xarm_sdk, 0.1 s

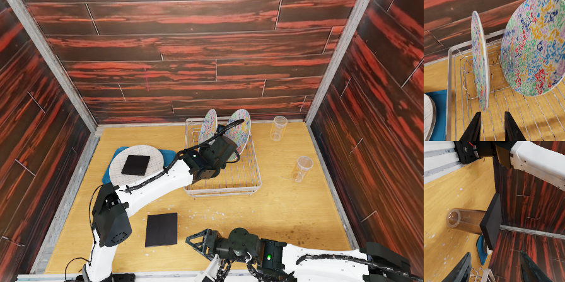R 88 0 167, 23 93 -30, 8 29 95, 55. L 407 -73 224, 82 -7 -57, -22 -95 -20, 26. Camera -110 -69 898, 64 0 -77, -2 -100 -2
right.set_servo_cartesian([88.2, 0.3, 166.9, 107.4, -0.3, 165.7])
right.set_gripper_position(506)
left.set_servo_cartesian([406.9, -73.0, 223.9, -160.1, -53.0, -29.0])
left.set_gripper_position(243)

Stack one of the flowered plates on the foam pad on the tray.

right.set_servo_cartesian([88.2, 0.6, 160.2, 107.5, -0.2, 165.1])
right.set_gripper_position(511)
left.set_servo_cartesian([410.7, -66.4, 222.9, -156.7, -52.4, -30.7])
left.set_gripper_position(231)
